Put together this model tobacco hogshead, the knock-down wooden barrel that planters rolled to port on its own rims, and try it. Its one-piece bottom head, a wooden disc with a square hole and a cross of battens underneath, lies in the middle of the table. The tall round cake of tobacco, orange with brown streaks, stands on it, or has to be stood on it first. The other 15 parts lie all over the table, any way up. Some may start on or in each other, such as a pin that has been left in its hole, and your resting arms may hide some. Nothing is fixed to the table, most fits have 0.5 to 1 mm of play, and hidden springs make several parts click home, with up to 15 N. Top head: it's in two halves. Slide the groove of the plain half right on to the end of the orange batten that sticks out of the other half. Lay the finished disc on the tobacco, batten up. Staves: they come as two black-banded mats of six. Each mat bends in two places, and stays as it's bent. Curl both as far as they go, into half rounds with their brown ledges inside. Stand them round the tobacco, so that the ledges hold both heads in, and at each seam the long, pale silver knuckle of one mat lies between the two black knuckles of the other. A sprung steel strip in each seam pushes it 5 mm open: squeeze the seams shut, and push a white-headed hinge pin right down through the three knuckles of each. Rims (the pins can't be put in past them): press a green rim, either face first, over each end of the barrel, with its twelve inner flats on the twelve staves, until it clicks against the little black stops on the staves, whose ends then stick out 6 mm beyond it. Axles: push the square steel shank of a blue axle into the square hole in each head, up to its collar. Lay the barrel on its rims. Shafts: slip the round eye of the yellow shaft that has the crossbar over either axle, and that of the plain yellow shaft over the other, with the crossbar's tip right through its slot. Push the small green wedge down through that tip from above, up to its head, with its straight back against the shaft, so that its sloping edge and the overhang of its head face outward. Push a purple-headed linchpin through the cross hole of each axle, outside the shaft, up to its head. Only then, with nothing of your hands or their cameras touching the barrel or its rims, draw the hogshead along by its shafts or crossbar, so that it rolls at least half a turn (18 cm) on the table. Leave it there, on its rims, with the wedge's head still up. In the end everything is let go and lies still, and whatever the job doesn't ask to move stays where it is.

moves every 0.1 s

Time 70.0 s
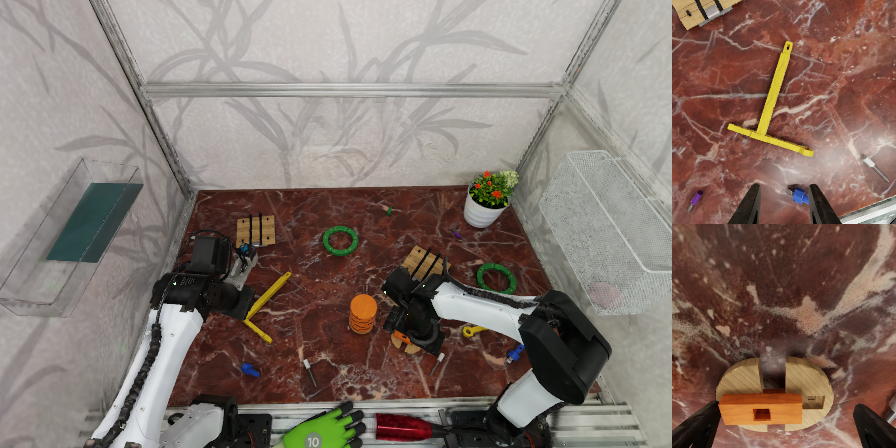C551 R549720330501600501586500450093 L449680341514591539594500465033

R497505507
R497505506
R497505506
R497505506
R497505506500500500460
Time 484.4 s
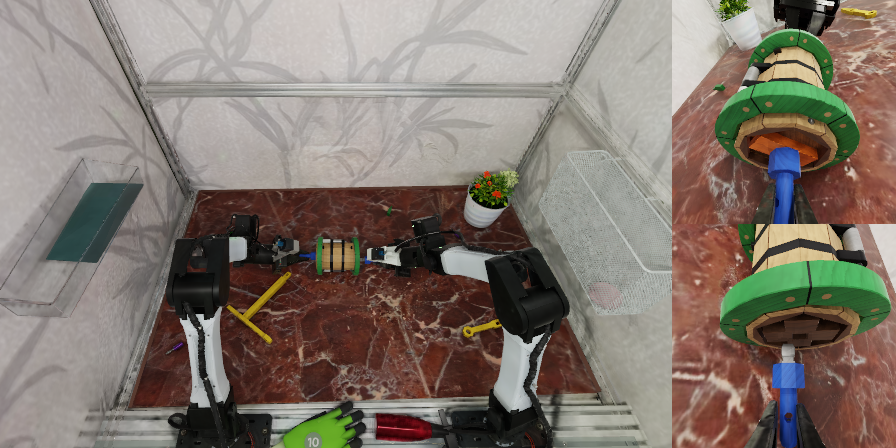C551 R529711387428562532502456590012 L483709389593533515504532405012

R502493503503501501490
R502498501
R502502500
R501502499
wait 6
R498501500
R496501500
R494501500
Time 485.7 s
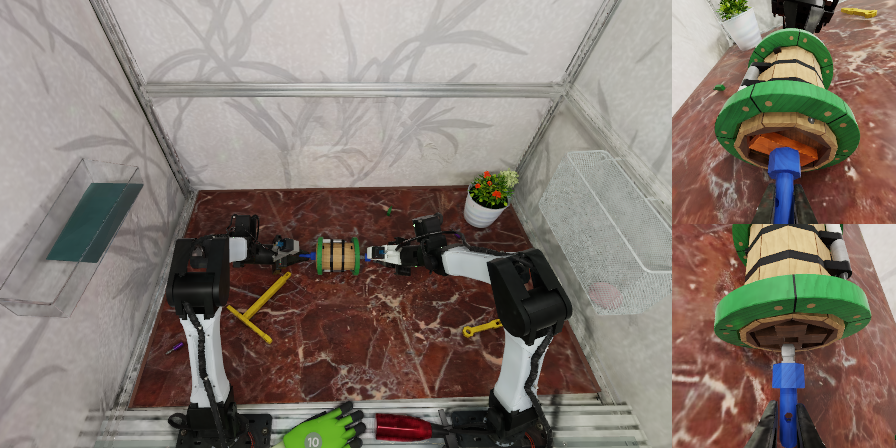C551 R529710387428560534503454589012 L483709389593533515504532405012

R494500502
R493500503
R493499505
R493499505
R492499504
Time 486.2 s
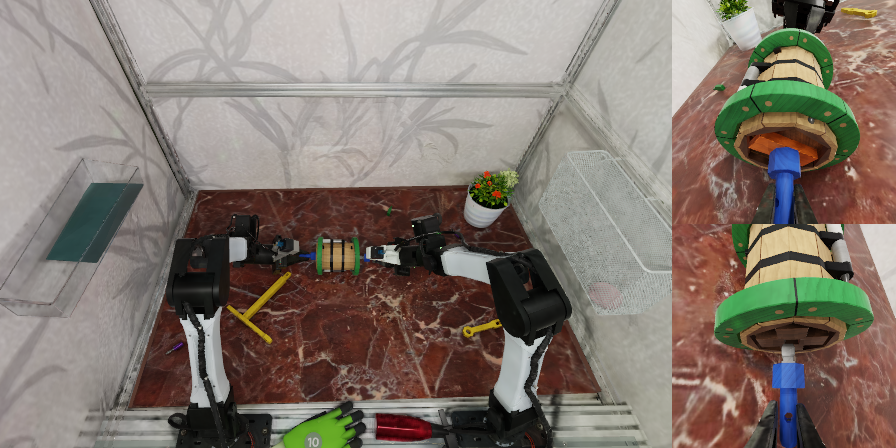C551 R529710387428561534504455589012 L483709389593533515504532405012

R492499504
R493499505
R494498505
R494498505
R494498505
R493498505
R494499504
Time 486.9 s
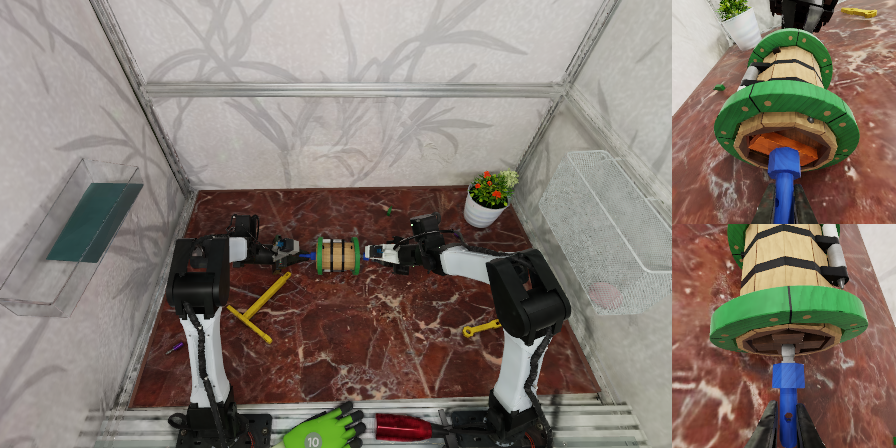C551 R528709388428561535504454589012 L483709389593533515504532405012

R495501502
R497503499
R498502499
R500502499
R499502499
R500502498
R500502498
R500502498
R500502498
R500502498
R500502498
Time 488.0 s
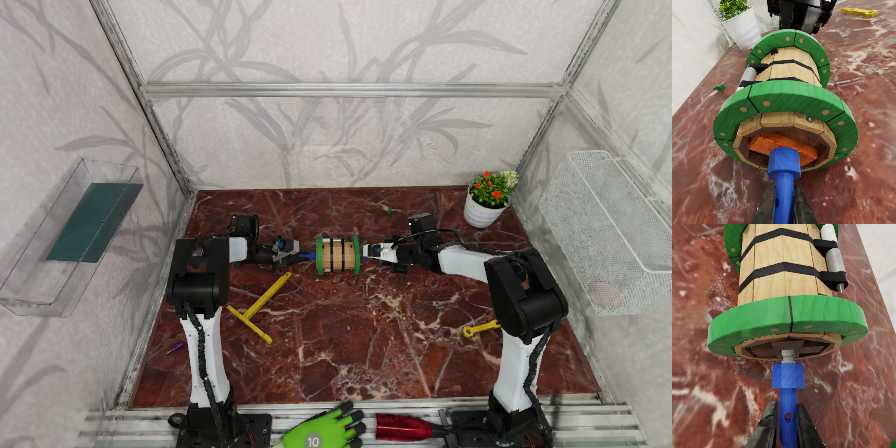C551 R527709389428560535504454588012 L483709389593533515504532405012

R500502498
R500502498
R500502498
R500502498
R500502498
R500502498
R500502498
R497501499501499499490
R494500500503497499490
R491499501504496498490
R488498503506495498490
R485496500506494499490 L504499498499501499490
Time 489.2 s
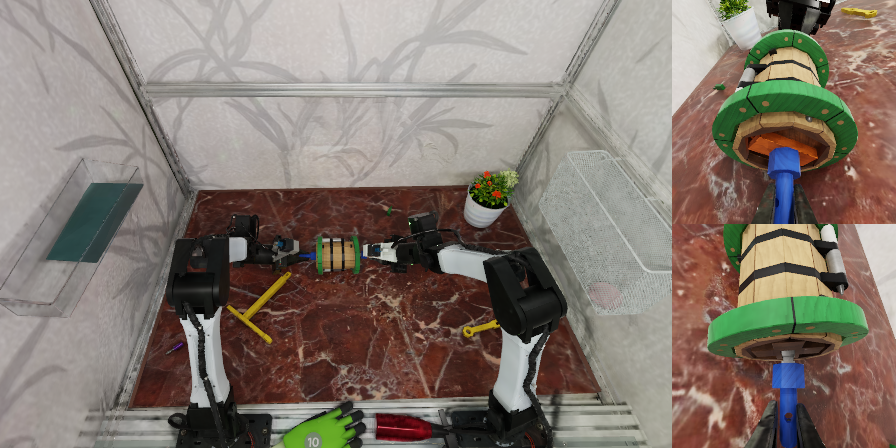C551 R527709389428560535502452588012 L482709389593533515504532405012

R482494497506493500490 L508498496499502499490
R479492495505492502490 L510498494500503498490
R476489493505491503490 L512497493500504497490
R477487493505491504490 L515495492500505497490
R476485492505491505490 L517495491500506496490
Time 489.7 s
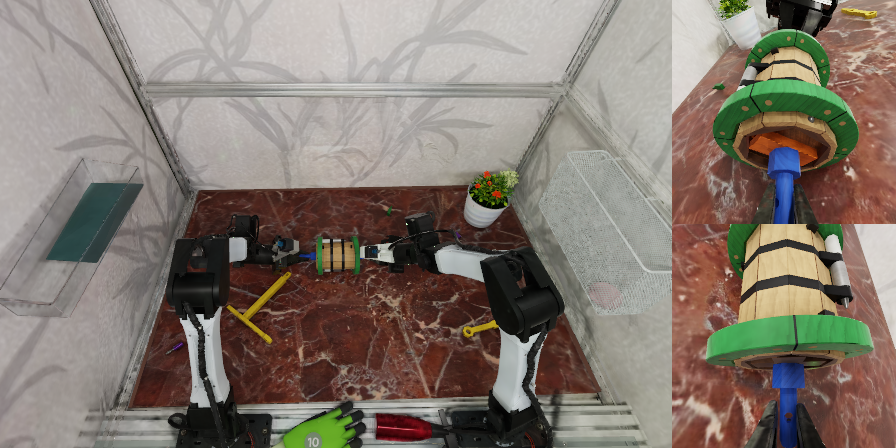C551 R525709389427559534500451587012 L482709389593533515504531405012

R473483491505489506490 L519494489500507496490
R470480489506488507490 L522493488500507495490
R466478487506487508490 L524492486500508494490
R462476486507485509490 L526491485500509494490
R463476486507485509490 L526491485500509494490
R463476486507485509490 L526491485500509494490
R463476486506486509490 L525491485500509494490
R463476486506486509490 L525491485500509494490
R469479489506488508490 L520493488500507495490
R474482492505490506490 L516494491500506496490
R475482492505490506490 L515494491500505496490
R478484493505491505490 L512495493500504497490
R481486495504492504490 L509496495500503497490
R483488496504493504490 L508497496500503498490
R483488496504493504490 L507497496500503498490
R485489497503494503490 L505498497500502499490
R488491498503495502490 L503498498
R490492499503496501490 L501499500501500500490
R492493500503497501490 L499499501
R492493500503497501490
R492493500503497501490
R491493499503497501490
R491493499503497501490
R492493499503497501490
R492493500503497501490
R492494500502497501490
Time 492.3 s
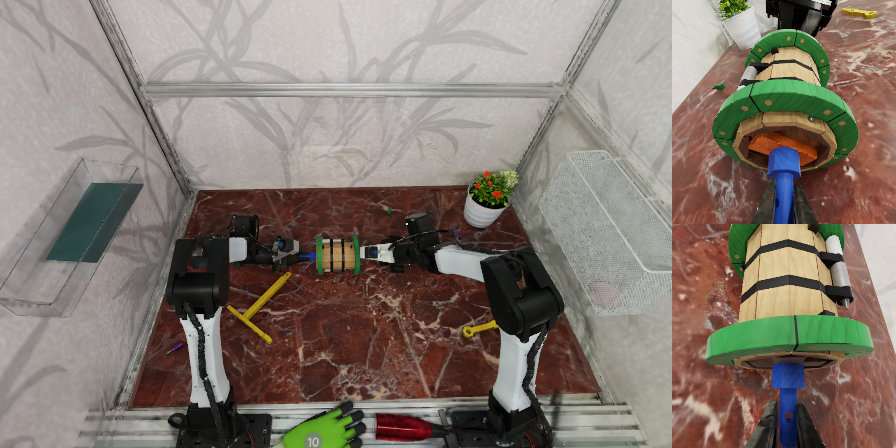C551 R525709389427559534499450586012 L482709389593533515504531405012

R492494500502497501490
R493494499502498501490
R493494499
R493494499
R496497499500499500490
R498500500499500498490
R493497497499498499490 L505499499500501499490
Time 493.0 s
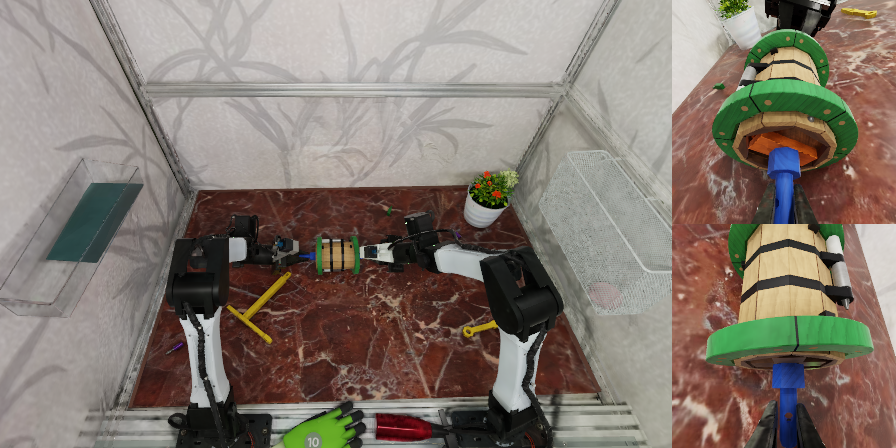C551 R524709389427559533498450586012 L482709389593533515504531405012

R488494494500496501490 L509498496500503499490
R484492493501494502490 L512497495500503498490
R481489491502493504490 L514496493500504497490
R477487489502492505490 L516495492500505497490
R473485487503490506490 L519494490500506496490
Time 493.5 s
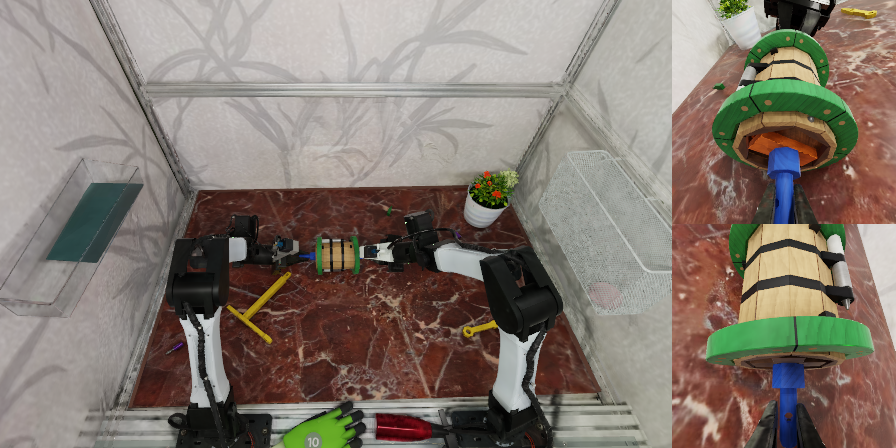C551 R524709389427560533498450587012 L482709389593533515504531405012

R470482486503489507490 L521493489500507495490
R467480484503487508490 L524493487499508495490
R463477482504486510490 L526492486499509494490
R459475480504485511490 L529491484499509493490
R456472479504483512490 L531489483499510493490
R452470477505482513490 L533489481499511492490
R449468475505480514490 L536488479499512491490
R445465473506479515490 L538487478499513491490
R441463471506477517490 L540486476499514490490
R442463471506477517490 L540486476499514490490
R442463472506478516490 L540486476499514490490
R442463472506478516490 L540486476499514490490
R442463472506478516490 L540486476499514490490
R442463472506478516490 L540486476499514490490
R442463472506478517490 L540486476499514490490
R442463472506478517490 L540486476499514490490
R442463472506478516490 L540486476499514490490
R442463471506477516490 L540486476499514490490
R442463472506478517490 L540486476499514490490
R442463472506478517490 L540486476499514490490
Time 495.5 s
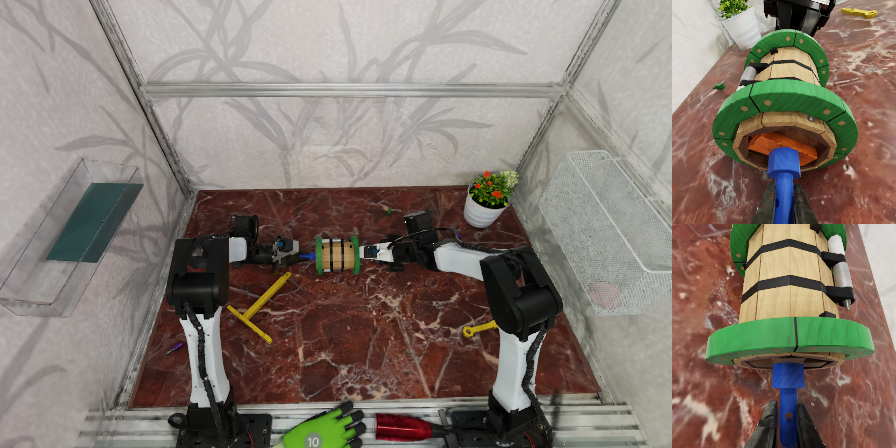C551 R524709389427560532497450587012 L482709389593533515504532405012

R442463471506478517490 L540486476499514490490
R442463471506478517490 L540486476499514490490
R500500500500500500490 L500500500500500500490
hold
R497499498 L502499499
R497498498 L503499498
R497498498 L503499498
R496498498 L503499499
R497499498493499501490 L503498499508501500490
R497499497485499500490 L503498500515501500490
R497499496478499501490 L504498499521501500490
R497499494474499501490 L505498499525501501490
R497500491472499501490 L506497500528501502490
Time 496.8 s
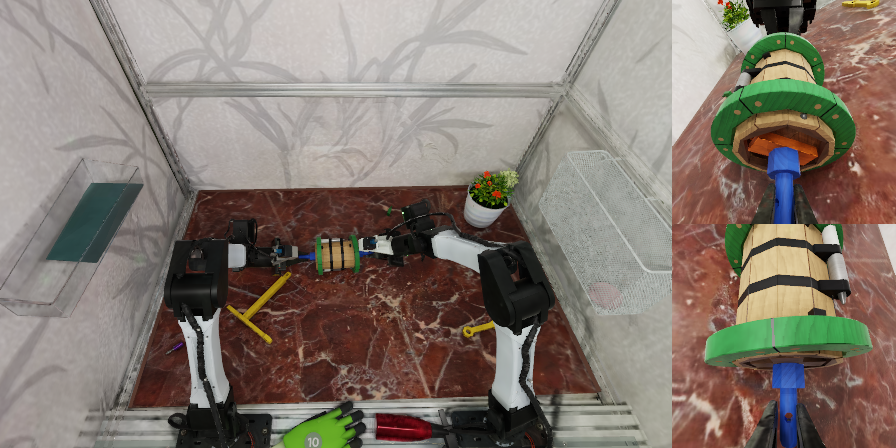C551 R524709391428566521495464593012 L482709389593529520505546411012

R497500491470500501490 L506497500530501502490
R498501489469501502490 L506497499530502502490
R499501487467502502490 L506497499530502502490
R499501485474502502490 L507497497530502502490
R499500484480503502490 L507497496531503502490
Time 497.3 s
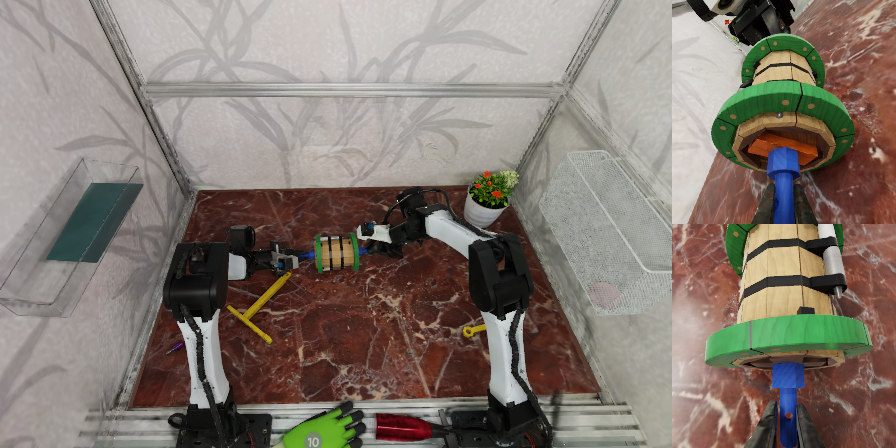C551 R524709392428570503493488599012 L482708390592524530504571429012

R499500484485503502490 L507497496524503502490
R499500486488503502490 L507497497517503501490
R499499488490502502490 L507497498511503501490
R499499489491502502490 L507498498508503500490
R499499489492501502490 L507498497506502500490
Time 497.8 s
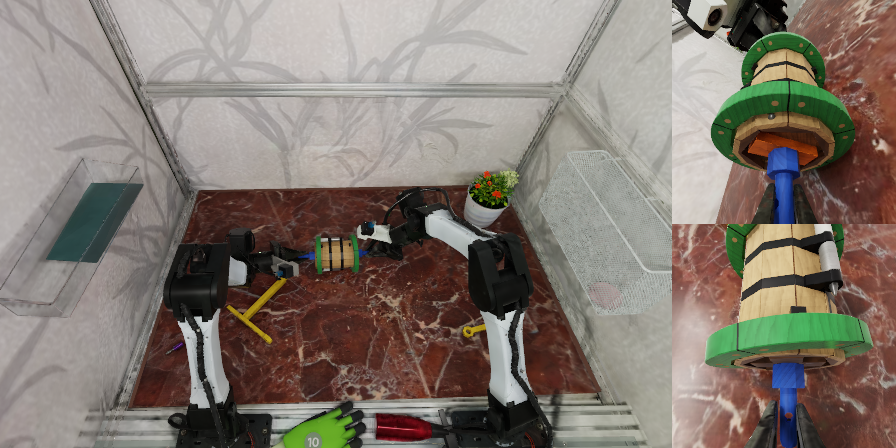C551 R524709391428570501496494600012 L482708389592521532502580440012

R499499490493500502490 L507498497505502500490
R499499491494500502490 L507498497505502500490
R499499493495500502490 L507498497504502500490
R498498493496499502490 L507498497504502500490
R498499493496499502490 L507498497504502500490
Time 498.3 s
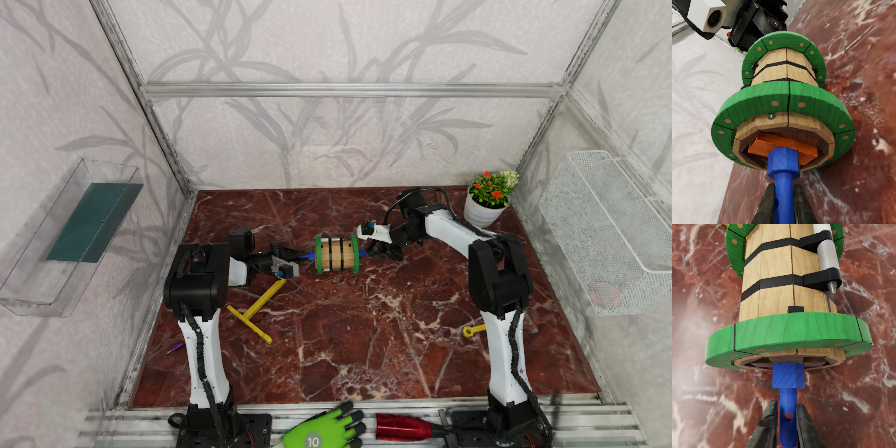C551 R524709390428570500497496600012 L482708389592521532502580440012

R496499494498499502490 L505498498503501500490
R494499496500498501490 L502499499501501500490
R494499496 L502499499
R495499496 L502499499
R495499496 L502499499
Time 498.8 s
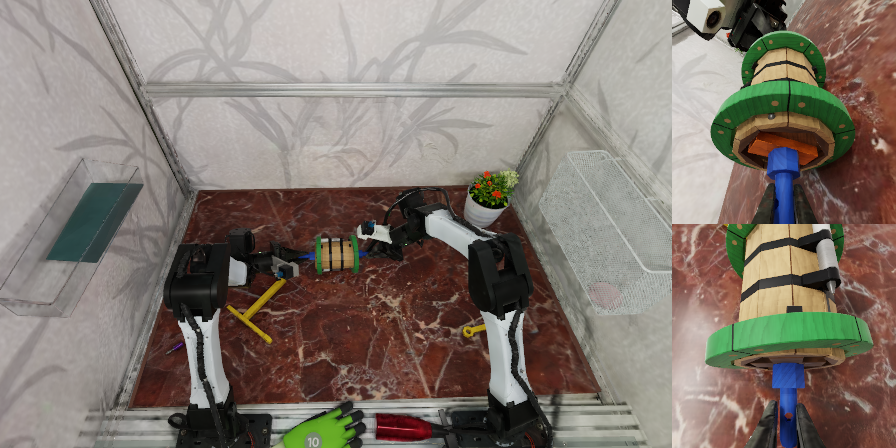C551 R524709390428570500497497600012 L482708389592521532502580441012

R495499496 L502498499
R495499496500498501540 L502498499
R495499496500498501540 L502498499
R497500498501498500540 L502499500
R509503508504502497540 L502499500
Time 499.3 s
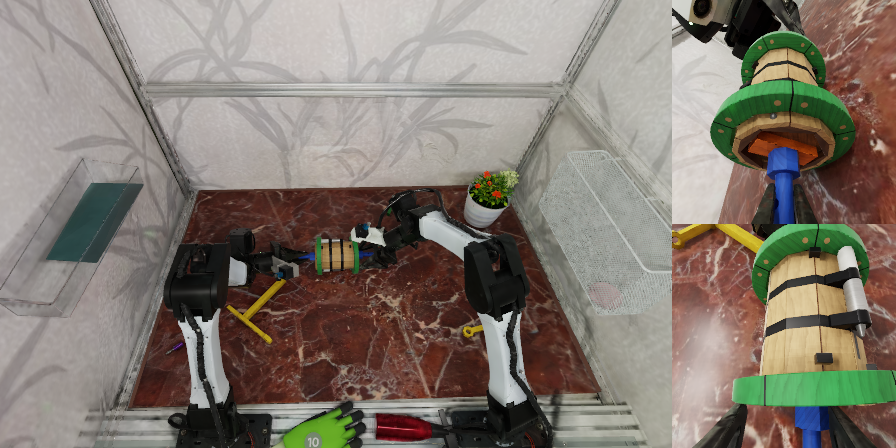C551 R518708385425566493492501600065 L482708389593521531502581441012

R514504512504503496537 L502498500
R513504513505503496519 L501498501
R512504512505503496500
R509504510505502496500
R505503506504501497500
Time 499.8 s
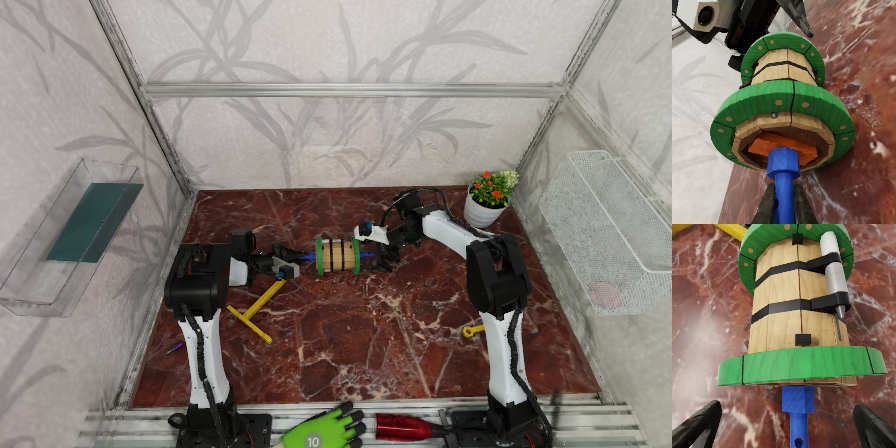C551 R521708388426567497495499600093 L482708389593521531501581441012

R502502502502500498500
R502501501497501504500
R502499501492501510500
R500498501487502515500
R497497499484501520500
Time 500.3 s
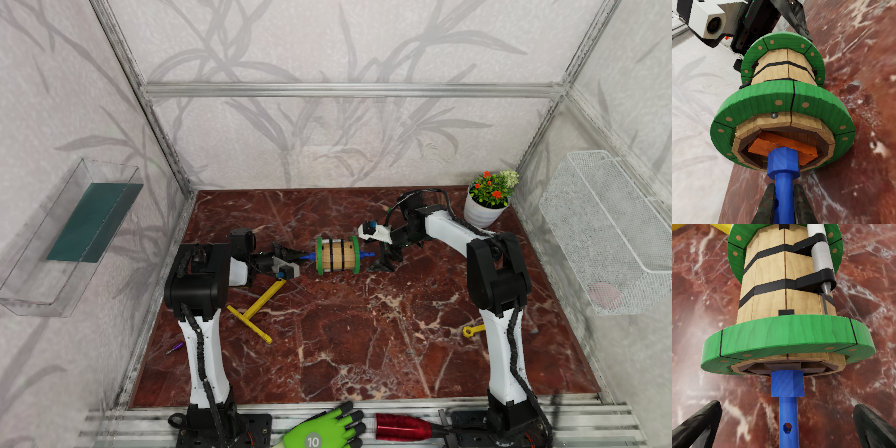C551 R523711390423564496497502600093 L482708389593521531501581441012

R492492497483501522500
R489486496483500524500
R488483497483500525500
R489483499483500525500
R492484498486500520500
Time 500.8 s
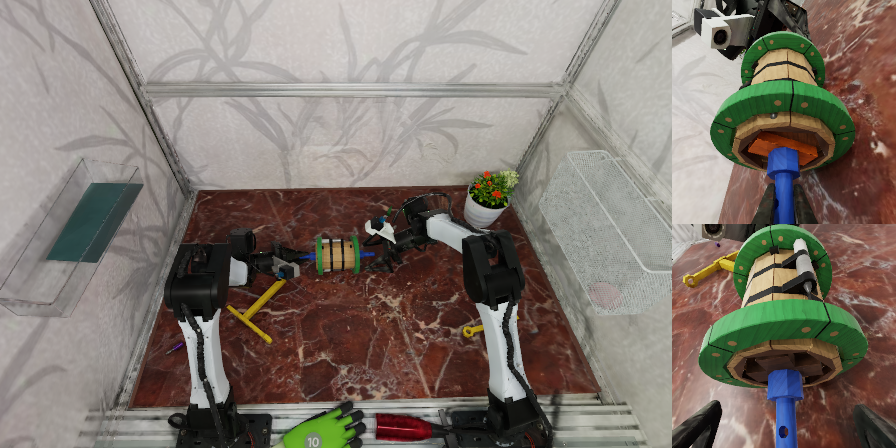C551 R522711390412545488497519598093 L482708389593521531501581441012

R493485498490500514500
R494484498494499510500
R495485498496499508500
R495487498496499507500
R496489497496499506500
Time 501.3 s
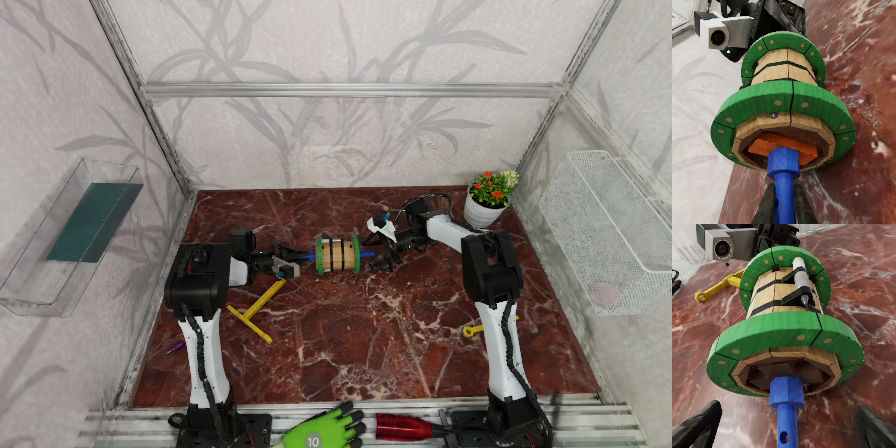C551 R521709390409538487496523597093 L482708389593521531501581441012

R497491498497499505500
R498494498498500503500
R499498498
hold
R500501498
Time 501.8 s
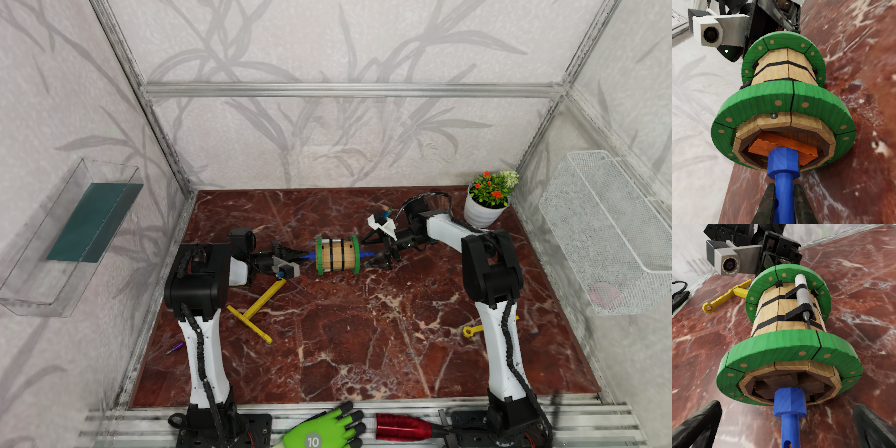C551 R520707390407534486495525597093 L482708389593521531501581441012

R500502498
R500502498
R500502498
hold
hold
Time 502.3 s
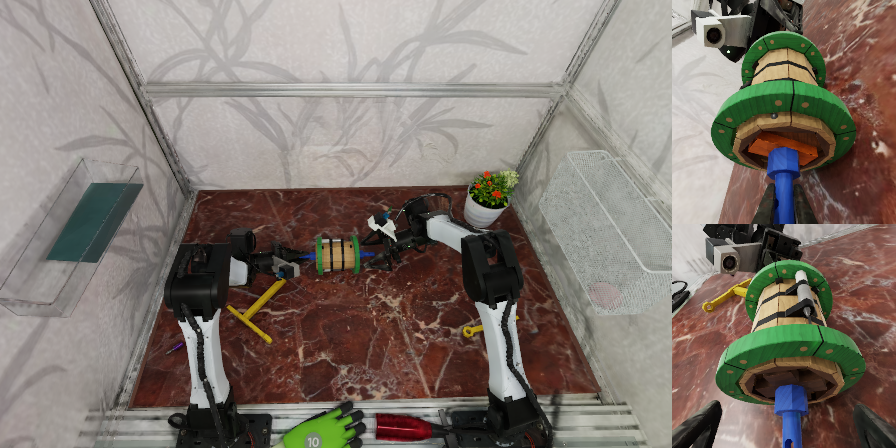C551 R521708389407534486495526597093 L482708389593521531501581441012

hold
hold
hold
hold
R501498501
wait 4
R496498500
R492499499500499500500
R489498500
R486499500
R482497498502498502500 L506499495501503499490
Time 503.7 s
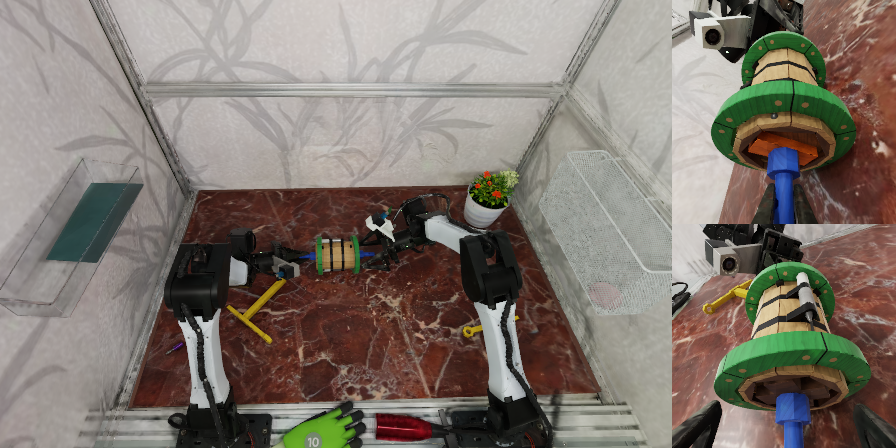C551 R518708389407534485494526596093 L482708389593521531501581441012

R480495497502497503500 L513497491501505498490
R478493495503496504500 L519496487500508497490
R475491493503495505500 L523495482500511496490
R470489489504493506500 L529494477500514496490
R464487485506491507500 L534492472500517495490
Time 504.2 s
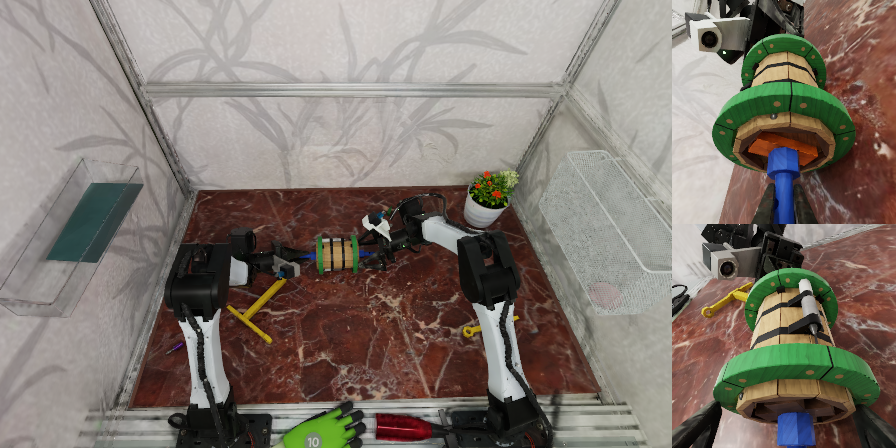C551 R517707389407534485494526596093 L483708389593521531502581441012

R458484482507490509500 L539490467500520494490
R453482479507488510500 L544489462500523493490
R449480477508486511500 L548488458500525492490
R446478474509485512500 L551487454500527491490
R443477473510484512500 L554486451500529491490
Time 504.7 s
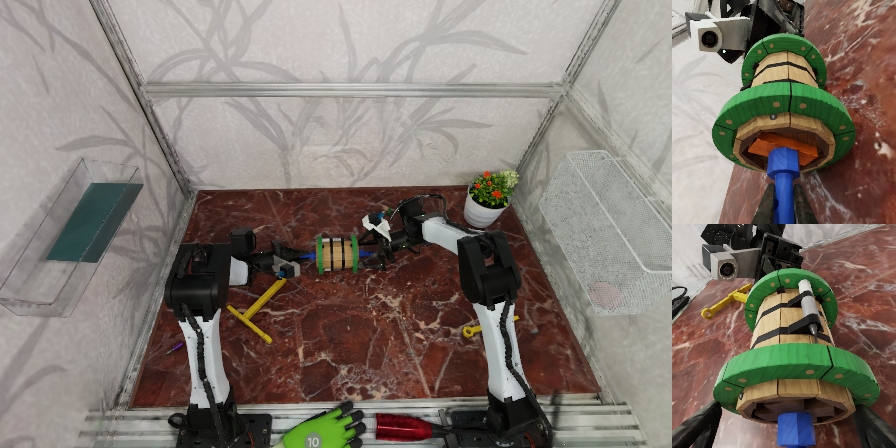C551 R516707389407533486495527596093 L483708389592521532502581441012

R444477473510484512500 L553486451500528491490
R444477473510484512500 L553486452500528491490
R444477473510484512500 L553486452500528490490
R444477473510484512500 L553486452500528491490
R444477473510484512500 L553486451500528491490
R444477473510484512500 L553486451500528491490
R444477473510484512500 L553486451500528491490
R444477473510484512500 L553486451500528491490
R444477473510484512500 L553486451500528491490
R444477473510484512500 L553486451500528491490
R444477473510484512500 L553486451500528491490
R444477473510484512500 L553486451500528491490
R444477473510484512500 L553486451500528491490
R500500500500500500500 L500500500500500500490
hold
R497499498 L503499498
R496499497 L504499497
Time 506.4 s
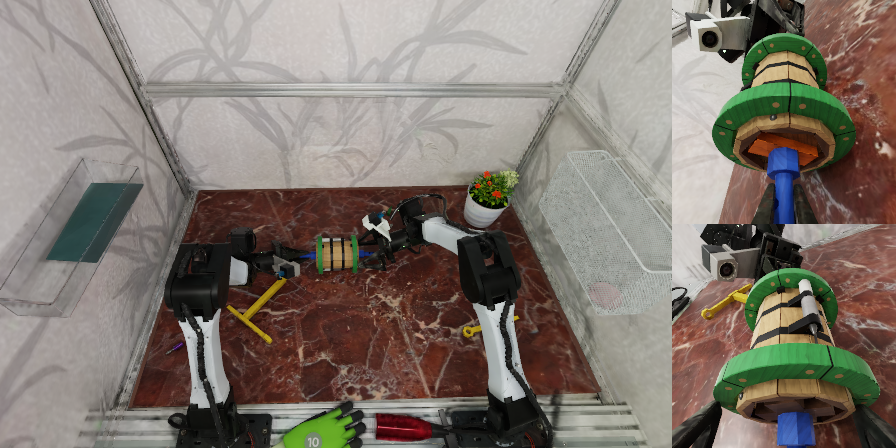C551 R517708389407533486495528596093 L483708390592521532502581441012

R496499497 L504499497
R503499498 L504499497
R511499498 L504499497
R518499498 L504499497
R522498499 L504500497
R530496503500500500500 L502500498
R534495504500501498500
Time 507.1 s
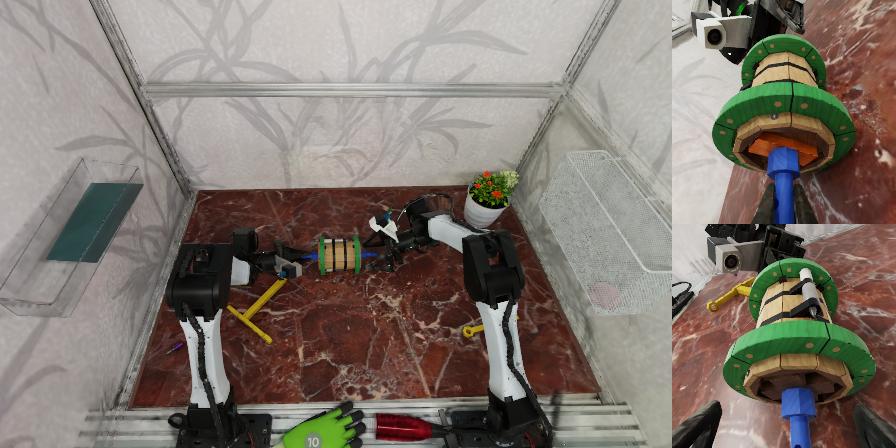C551 R523707388407535485495528596093 L484708389593521530501581441012

R531496505498503492500 L498500499500500500534
R528500502496506485500 L499500499500500500534
R524499504495509480500 L490500500500500500526
R524493507496511477500 L481501500
R519488511496514476500 L469502500
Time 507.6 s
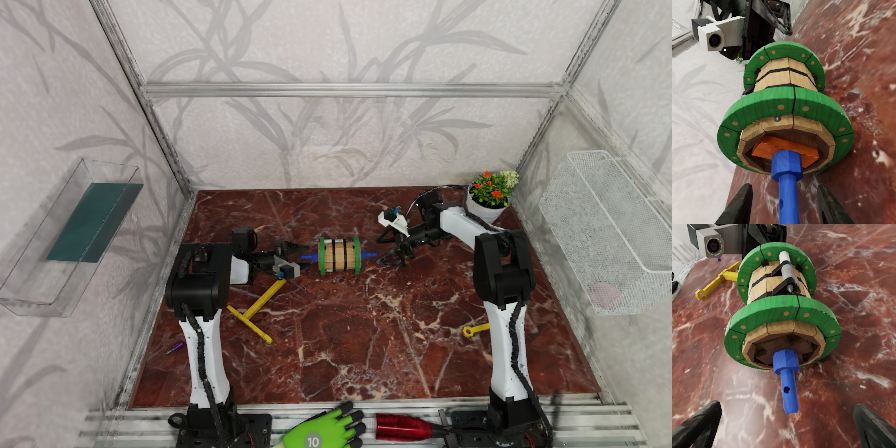C551 R531705390413549491507530595093 L483707388594520528500581442045

R516490514496516476500 L458503499
R512492519496518477500 L460500493494494504500
R510492523497520477500 L467497486490491506500
R506491525499521479460 L475494478486488509500
R505490526500522480460 L478494475483485511500
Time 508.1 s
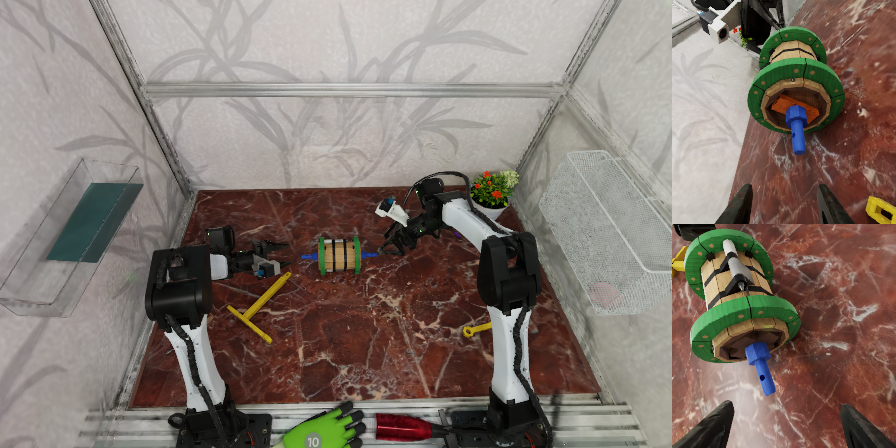C551 R535703395429570503534530589064 L469703387591524534502579439045

R506490529502523481460 L477500474479482513500
R508490534505525482481 L474505474477480514500
R508491535506526484490 L473510473475479514500
R508491536508527485500 L472513471474479514500
R508489537510527487500 L471516470474479514500
